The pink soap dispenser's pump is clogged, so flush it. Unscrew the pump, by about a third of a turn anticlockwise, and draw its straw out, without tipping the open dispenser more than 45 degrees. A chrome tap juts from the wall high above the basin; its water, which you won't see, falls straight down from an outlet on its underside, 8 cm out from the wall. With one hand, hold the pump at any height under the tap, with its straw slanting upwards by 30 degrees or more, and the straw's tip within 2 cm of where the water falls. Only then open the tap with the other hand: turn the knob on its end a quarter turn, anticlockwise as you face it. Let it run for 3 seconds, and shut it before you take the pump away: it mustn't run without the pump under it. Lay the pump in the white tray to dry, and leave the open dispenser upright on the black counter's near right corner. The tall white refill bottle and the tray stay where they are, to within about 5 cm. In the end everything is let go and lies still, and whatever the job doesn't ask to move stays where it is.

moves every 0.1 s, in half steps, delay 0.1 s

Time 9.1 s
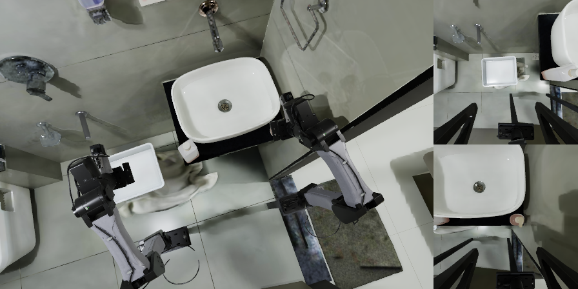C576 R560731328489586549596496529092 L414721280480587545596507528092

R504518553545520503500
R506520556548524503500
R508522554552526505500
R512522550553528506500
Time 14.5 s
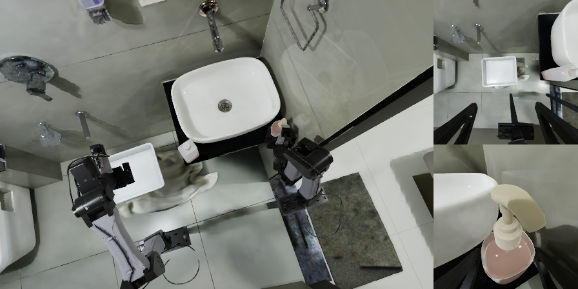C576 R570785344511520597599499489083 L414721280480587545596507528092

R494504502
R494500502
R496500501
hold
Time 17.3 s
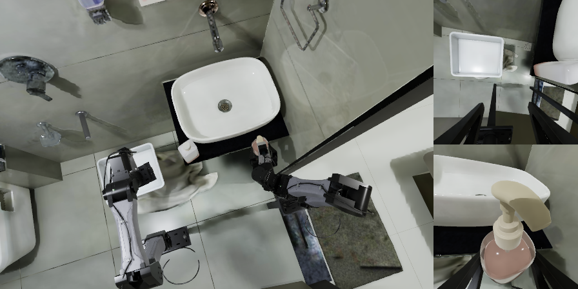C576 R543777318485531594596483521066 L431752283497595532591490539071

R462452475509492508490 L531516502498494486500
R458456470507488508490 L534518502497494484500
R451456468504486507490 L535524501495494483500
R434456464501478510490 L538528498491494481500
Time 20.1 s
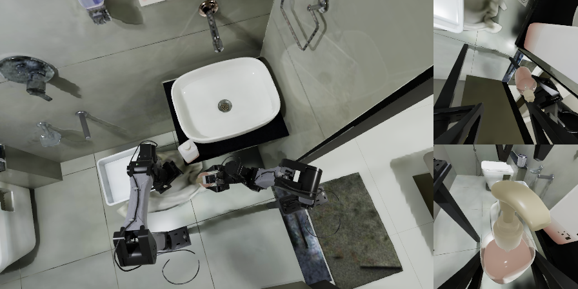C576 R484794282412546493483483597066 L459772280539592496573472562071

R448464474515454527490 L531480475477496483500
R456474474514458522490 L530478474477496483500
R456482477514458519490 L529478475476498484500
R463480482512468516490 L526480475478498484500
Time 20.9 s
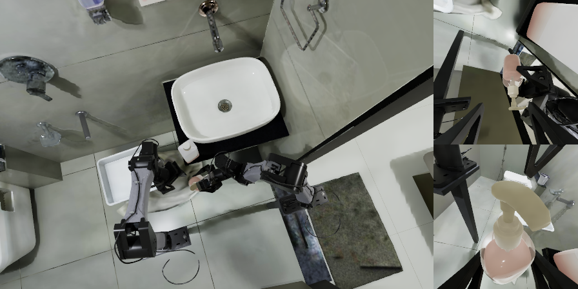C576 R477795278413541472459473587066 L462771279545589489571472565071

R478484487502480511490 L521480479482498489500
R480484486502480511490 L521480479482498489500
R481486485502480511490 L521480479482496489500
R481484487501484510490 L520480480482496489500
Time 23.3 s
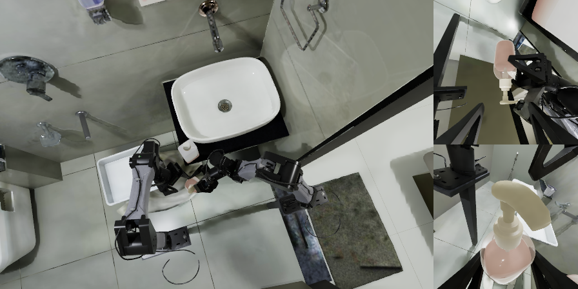C576 R473794276415537462450468580066 L465769276551584481568475569064

L522530483502474490493
L531534486508468488500
L527522500512472489500
L526518517513480491500
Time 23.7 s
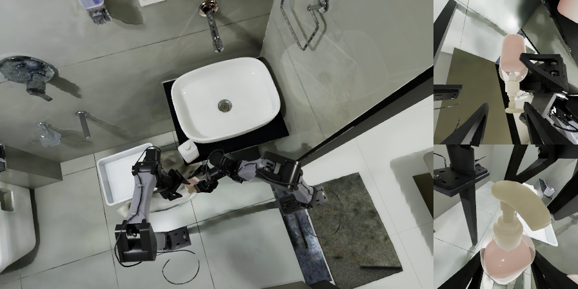C576 R473794276415537462450468580066 L468774270555581482559476577057

L524518524513486494500
L524522519512492495500
L520520514510494496500
L517514517510494496500
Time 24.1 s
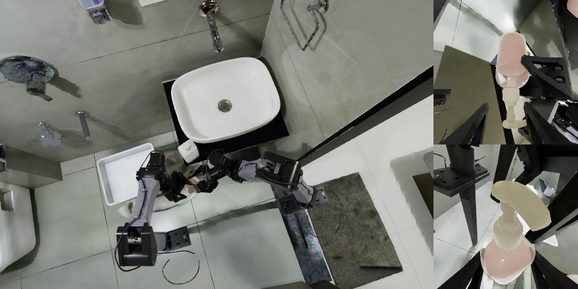C576 R473794276415537462450468580066 L471778270558580486554475580057

L513510515510494496500
L512510514510496496500
L512510511510496496500
L512510511510498496500
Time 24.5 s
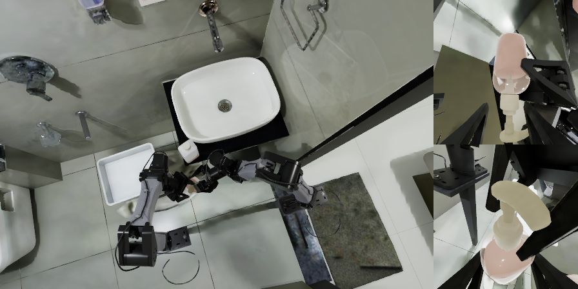C576 R473794276415537462450468580066 L473780270558580488553474581057

L512508511509498498500
L508504512510498499500
L505502512509498498500
L502502509509498498500
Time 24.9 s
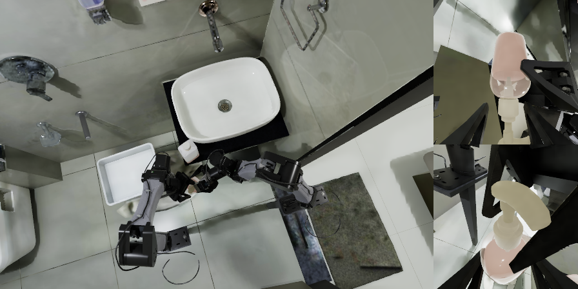C576 R473794276415537462450468580066 L475781271559580488552474581057

L501500510509500498500
L501500507509500498500
L501498507509500498500
L501498507507500499500
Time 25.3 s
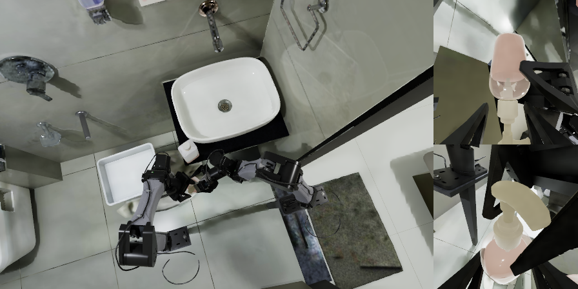C576 R473794276415537462450468581066 L475782271559580489552473581057

L501496507506500498500
L500496506
hold
hold
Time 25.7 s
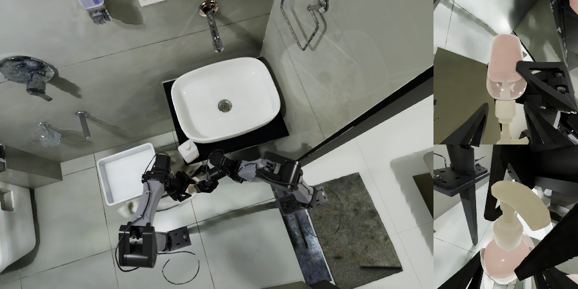C576 R473794276415537462450468581066 L475781272560580491552470580057

hold
hold
hold
L500504500500500500476
L500504500500500500476
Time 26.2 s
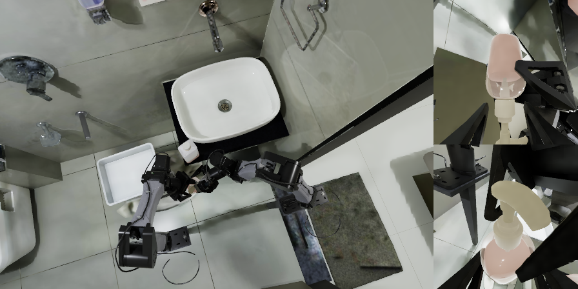C576 R473794276415537462450469581066 L475781272560580491552470580051

L500504500501508504488
L499504496498516507500
L497504497498522510500
L496504498498526513500
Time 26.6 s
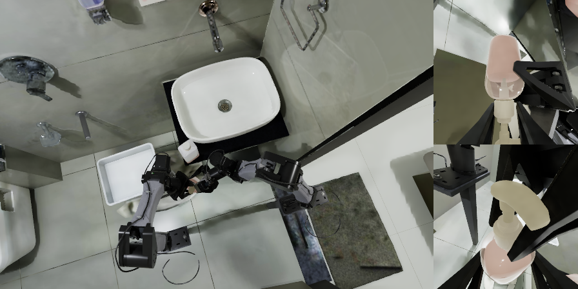C576 R473794276415537462450469581066 L475781272559580491554469578034

L497504497496522511500
L497502497498516510500
L497502497497512508500
L497502497495510507500
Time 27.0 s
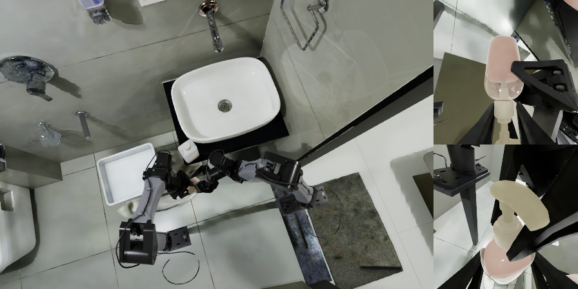C576 R473794276415537462450469581066 L475782272557581488559470575034

L497502497495508507500
L499502496495508507500
L499502496495506504500
L499502496
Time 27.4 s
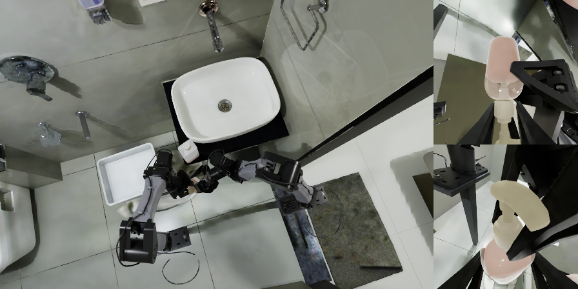C576 R473794276415537462450469581066 L475782272555583486562471573034

L499502496
L499502496
hold
hold
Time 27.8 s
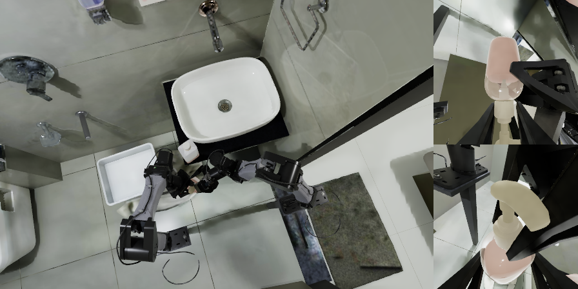C576 R473794276415537462450469581066 L475782272554583485563472573034

hold
L502502496498500501467
L502502496498500501467
L506500500502500499473
L504500502502500499473
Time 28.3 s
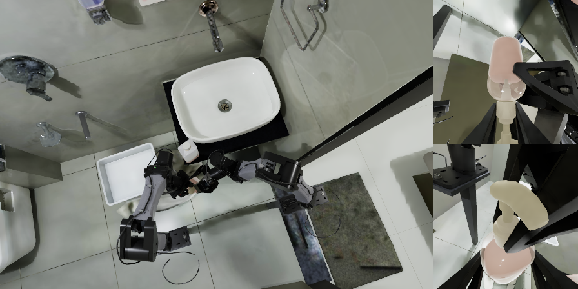C576 R473794276416537461449468580066 L474782272553583484563474573028

L504500499502500499473
L506500500
L504500502
L503500500
L504500502
L503500500
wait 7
R497498503
R496496501
R496496501 L503496500500492494490
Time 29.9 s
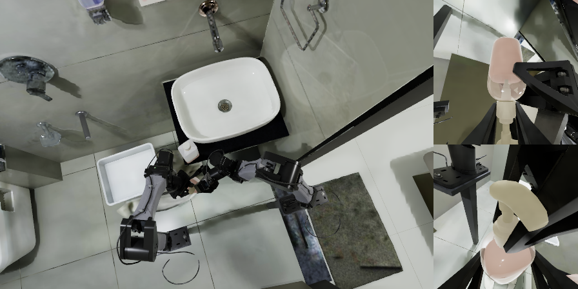C576 R474795276416537461449469580066 L474782272553583484563474573028

R496496501 L503496503501484492490
R494494502500504503490 L501494504498470486490
R491494508497512503490 L496492511497460479490
R486492515495522504490 L490490519493452474490
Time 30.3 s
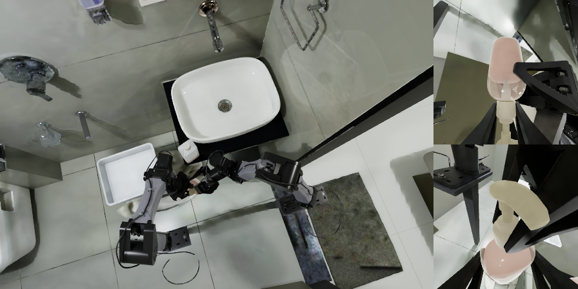C576 R474795274417538460448470580066 L475783270558581489555471578028

R483490517494532505490 L487488525490450474490
R479488521491544508490 L481486530488452474490
R474488522489550509490 L478484530485456473490
R470486526489556509490 L474484531482458476490
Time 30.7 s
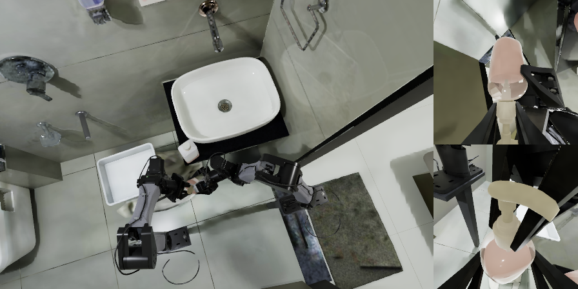C576 R472794276412536471460474588066 L473782272568573499533470590028

R470490526489558509490 L473486529479460476490
R472492522488560511490 L474488528476462476490
R473492521487562509490 L476488527475462477490
R473490521488562511490 L477484528473462478490
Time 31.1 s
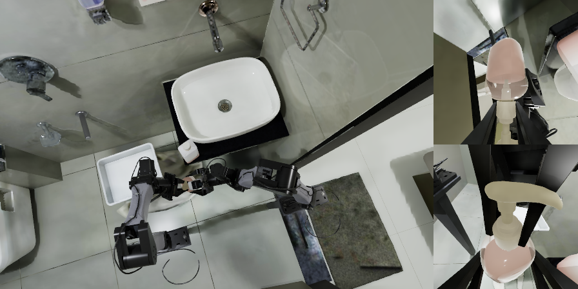C576 R468794278407535488480478596066 L469781274573568504517476596028

R473484524486564512490 L477478534473458478490
R471480531488566513490 L473474539473454478490
R467478535489568515490 L472472543472454480490
R464476537491566514490 L469472546471452483490
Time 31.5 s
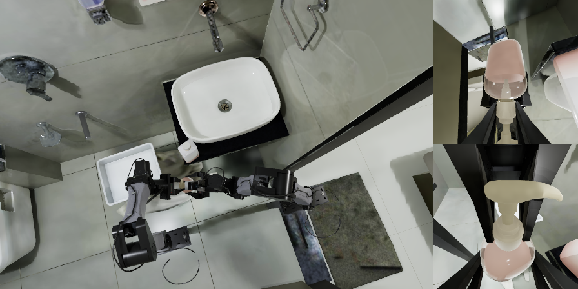C576 R464794278407535509504486599066 L466781275574566508502487599028

R464474537492566512490 L469472546473452484490
R465478530494562511490 L469472540471454488490
R467480523495558512490 L469470535471456491490
R463478522500556518490 L468464531469456495490
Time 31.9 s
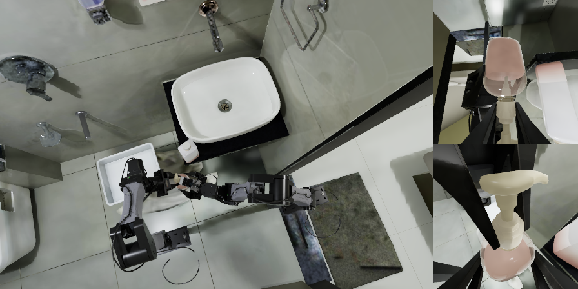C576 R459793283414533538539495592066 L461778281574565517478499597028

R463478519503552521490 L468458528470458499490
R464482516506550522490 L469454525472458501490
R467486513509546519490 L470452524472458501490
R477500501511530512490 L478458511475468498490
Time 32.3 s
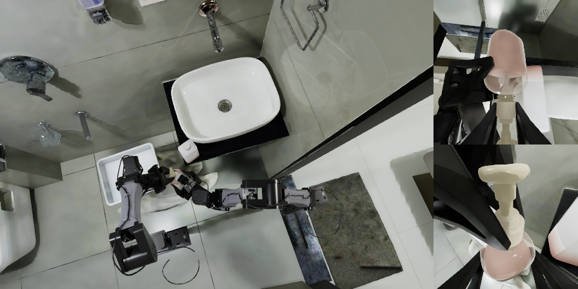C576 R453790288424524561563504577066 L456774287568569524461506592028

R489512491514514504490 L486464499478476496490
R497524481516504500490 L492464491482484495490
R501530480516500500490 L491460492486488496490
R504544480516500497490 L489450496490490498490
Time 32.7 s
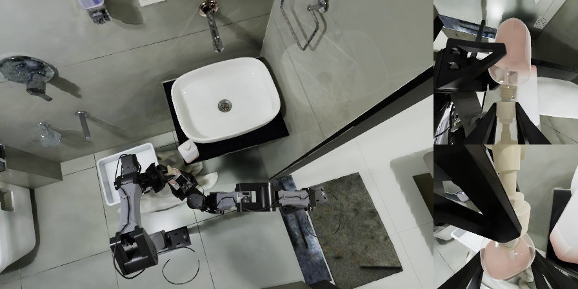C576 R451789288427517566568509573066 L456771286567570524456512589028

R508560479515500490490 L490440498495490497490
R513566481515498481490 L492446499496492495490
R520582480515498471490 L494440500498492494490
R520578480513498473490 L494446500498492494490
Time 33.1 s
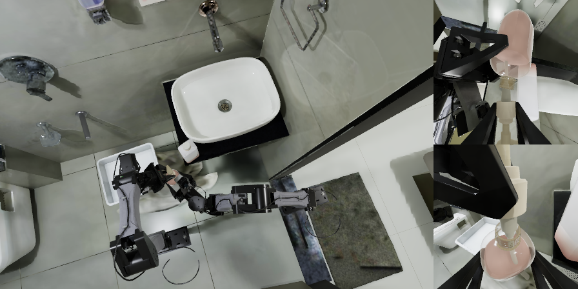C576 R450791287427512567568513572066 L456768286566571523455512589028

R516560478514496477490 L492454497495492494490
R514548480514496480490 L492460497495492497490
R513544481514498482490 L492462497495492497490
R513542481512498484490 L490462498496492495490
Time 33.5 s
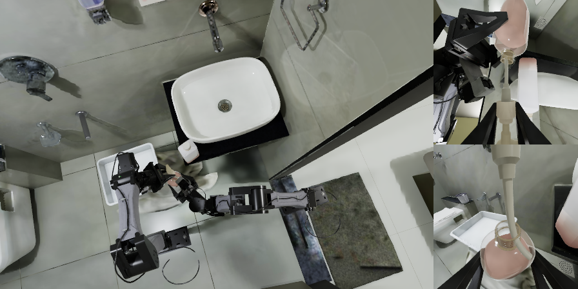C576 R451797286427515567568509572066 L456764286567571523456513589028

R511540482514498485490 L490462498497492497490
R510530484512498487490 L487466501496492498490
R508526485514498488490 L487468501497492500490
R507522486512498489490 L484470503497492500490
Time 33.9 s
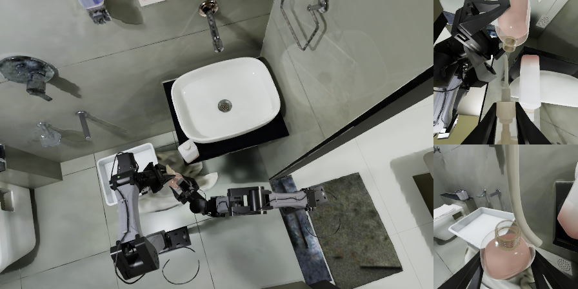C576 R452801285427517566568508573066 L457761285568570523456514589028

R508520488513498491490 L484474503498492501490
R508520488512500489490 L484476503498492501490
R508518488512500489490 L483478505498492501490
R506516489514500488490 L483478505500492503490
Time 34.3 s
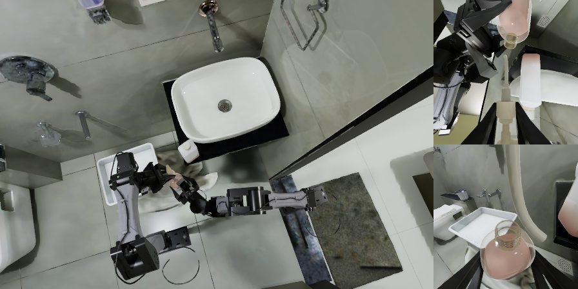C576 R452802284427516566568508573066 L457761285569569522456515589028

R508516491514500488490 L483478505500492503490
R509514492514500488490 L486484505500492503490
R509508498511500491490 L487492501497492503490
R505502503508502493490 L490500498496494501490
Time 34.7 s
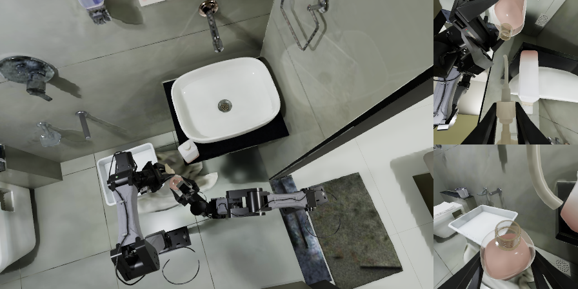C576 R452804283427516566567504574066 L456758285568569524455514588028

R504500505 L494502500
R504502505 L494504500
L496504501
L496504501
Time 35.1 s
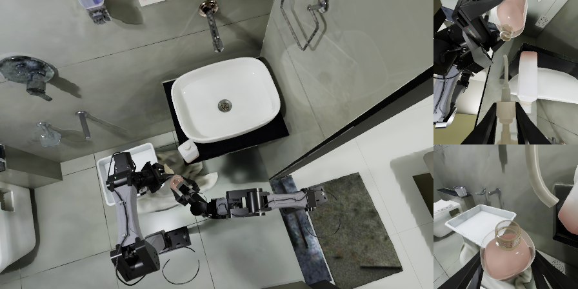C576 R453804283428516567568500573066 L456757285568569524453516587028

L497504503
L497502503
L498502501
hold
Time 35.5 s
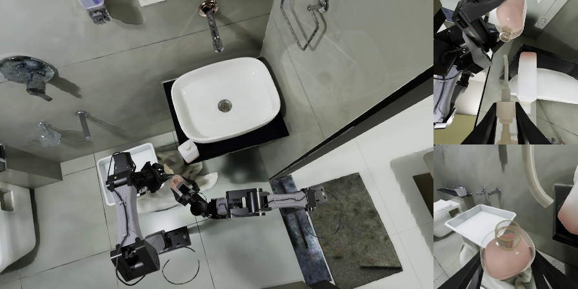C576 R453804283428516567568500573066 L455758285567570524453515587028

hold
hold
R515496505499504498490 L499498508505504506490
R530492511499508498490 L497496518512508511490
R557484519497516497490 L498490534523514520490
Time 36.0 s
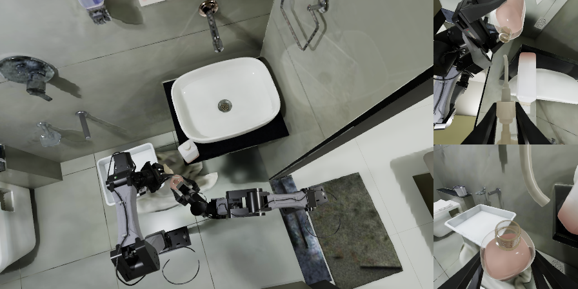C576 R453804283428516567568500573066 L455758285566571524453515587028

R573466529496522498490 L496486546534518529490
R577440533494526505490 L498484558543522534490
R573420535494530511490 L494480563549524537490
R576422535494530511490 L491476569550526539490
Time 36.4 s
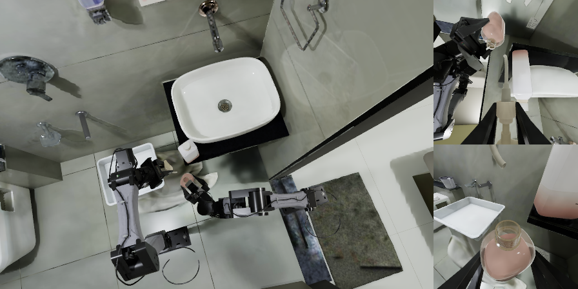C576 R465806286434521573573495568066 L455757290560575527457502590028

R584438538495530504490 L492470573554526540490
R592454542496530498490 L493470578555526542490
R595460545496530495490 L495472579555526542490
R596460546496532495490 L495468582555526542490
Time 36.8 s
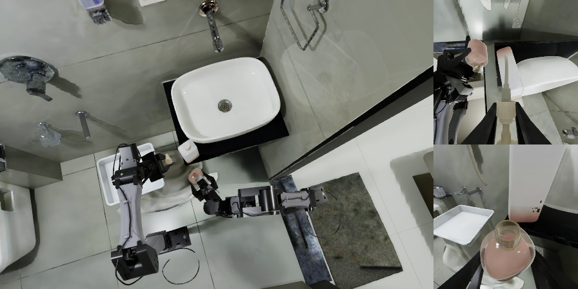C576 R477798290442520579581499559066 L455755297551578535468480593028

R598460545497532497490 L496464586558528542490
R599460543497530497490 L496464589558528542490
R602464544499530496490 L498466592557528543490
R603468545499530493490 L501466595557528543490
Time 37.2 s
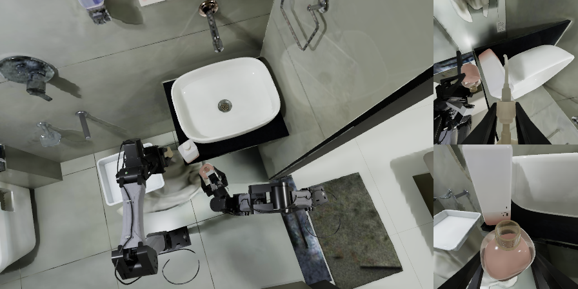C576 R491792296453522586588500548066 L455752306542578547485455588028

R603468545500530494490 L503468598557526543490
R606470545502530493490 L505470600557526543490
R609472545502530493490 L505468600557526543490
R608472544502532490490 L507466603558526545490
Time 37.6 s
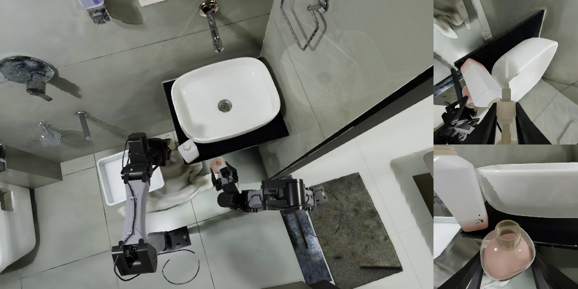C576 R502788302462523590592501539066 L456751314536575555501440580028

R609472543502532490490 L510462603559526544490
R612474543504530489490 L514458604561528545490
R618480543505530488490 L517454605561528545490
R618484543504532486490 L519452606561528545490
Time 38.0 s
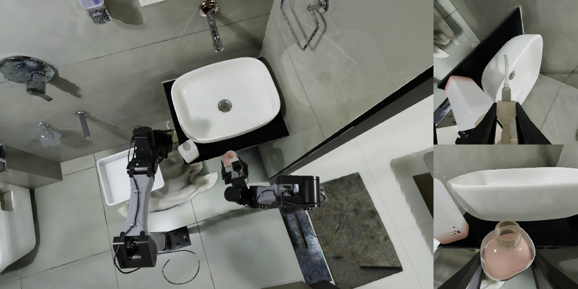C576 R515783308473522594596502528066 L457750323532570564521429567028

R613484541504532486490 L522452603564526545490
R612484543502530487490 L523452602564526545490
R616488542501530486490 L527452601564526545490
R616492542500532484490 L529450603564526545490
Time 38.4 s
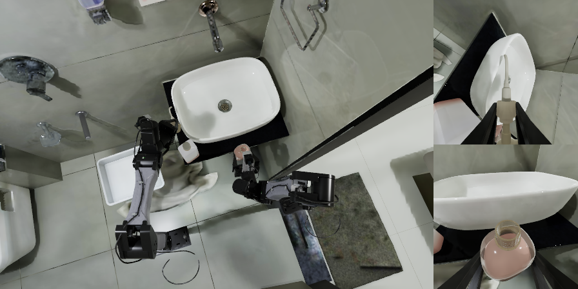C576 R528780315485522596599502515066 L460749334529562573541423549028

R612494540500530484490 L530446601564526545490
R609498540497530484490 L533444599565524544490
R611502538495528486490 L536444596565524544490
R604504539492526485490 L539446593565524544490
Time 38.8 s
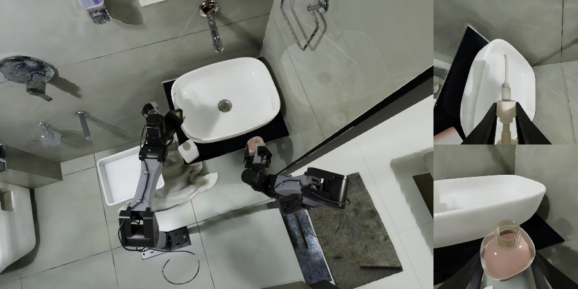C576 R545777324503522598600502496066 L464748346529552581561425526028

R598508539490522485490 L539446593565524544490
R589510541488518486490 L542446591566524545490
R584512541487514488490 L544446589568524544490
R576510545491510492490 L545448585568522544490
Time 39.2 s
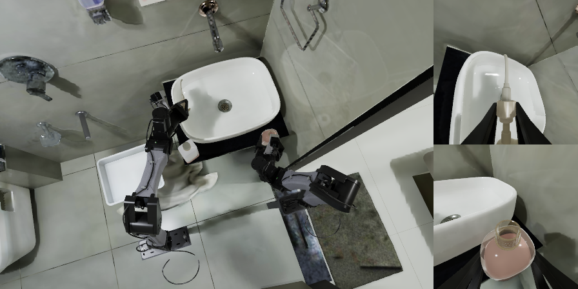C576 R559777332517524596598500482066 L468748356530542585574433507028

R568504547495506497490 L547450581567522543490
R547512541500500497490 L550450578568522541490
R524522537505494496490 L552450574568524541490
R505530527506490495490 L552452571568524541490
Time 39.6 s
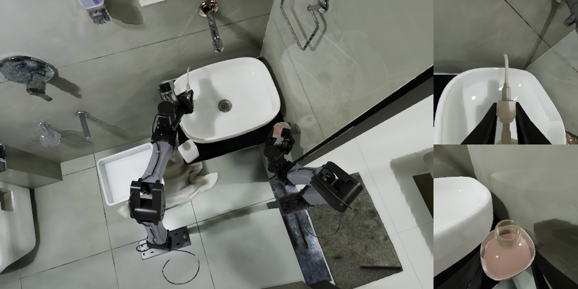C576 R571779339527525593596498473066 L472747367533530590584448487028

R499524523509490498490 L555454566567524540490
R493506517511492504490 L560456562568526539490
R492498512511492506490 L562460555567526537490
R494496508507494505490 L553462536555522529490
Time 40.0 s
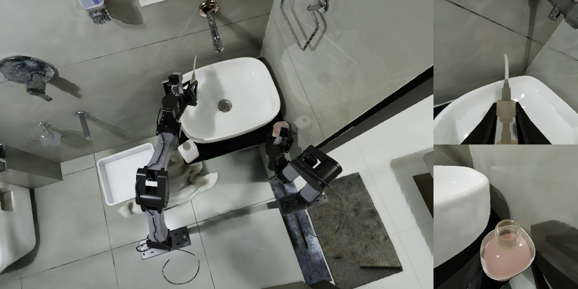C576 R571785343525523594597496475066 L477746380538515591590470468028

R497502503504494502490 L548466527552520526490
R500506500 L547466523551518525490
R502510499 L546466526549518523490
R500508497 L543476518544514520490
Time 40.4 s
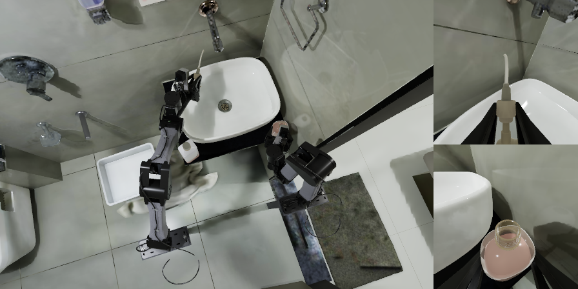C576 R571785343524521595597498476066 L481744385543506590590484459028

R502506496 L539480514539514517490
R502508496 L536480511537512515490
R502510496496496498490 L537480512537512515490
R503512495495496497490 L536482511537512515490
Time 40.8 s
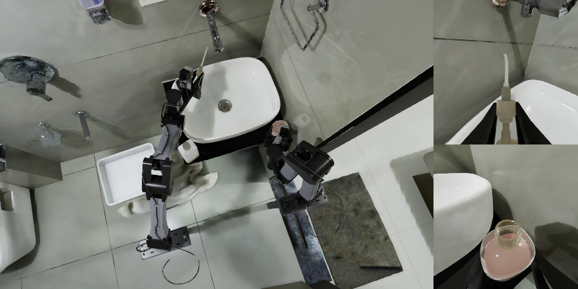C576 R571785344524520595597499476066 L483744388546502589589493454028

R503510495495496497490 L536484508536512514490
R503508495495496497490 L535486507533512514490
R503508495495496497490 L532486504529510509490
R503510495495496497490 L528486499525508507490
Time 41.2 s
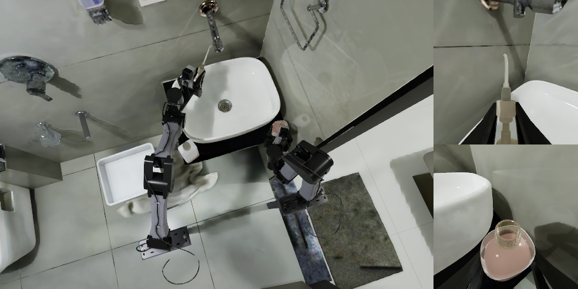C576 R571785344524520595597499476066 L484744389548498588588500452028

R503508495495496497490 L526486496524508506490
R502508496495496497490 L526486496522506504490
R502508496496498495490 L526488496522506504490
R502508496496498495490 L526488496522506504490
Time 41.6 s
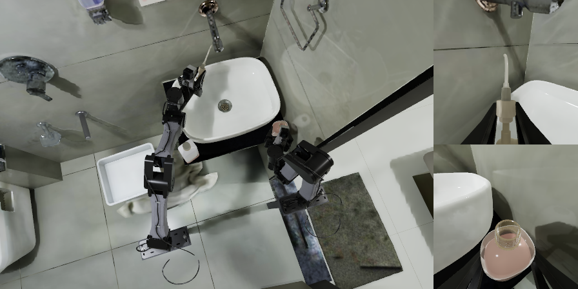C576 R571785343523520595597500477066 L484744390549497587587502451028

R502508496 L521488497520506504490
R500508497 L513484497517504501490
R502508499 L503476497513502499490
R502508499 L499474498510500499490
